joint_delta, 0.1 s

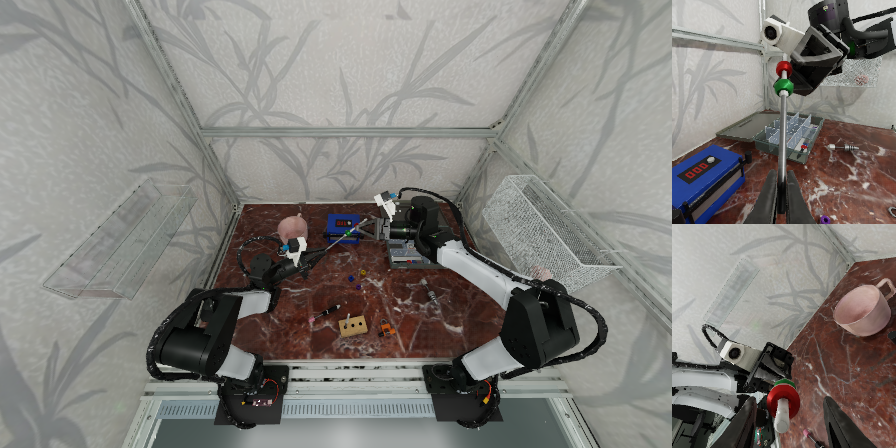R joints 21 94 68 8 -57 36, 363 -16 280, 19 97 -16, 60 -24 -76, 44. L joints -11 90 25 75 54 -7, 318 100 216, 40 -91 10, -92 -40 0, 6. Camera -45 55 798, 63 1 -77, 0 -100 -1

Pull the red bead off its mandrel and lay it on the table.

R499494497506494500499 L500500500500500500494
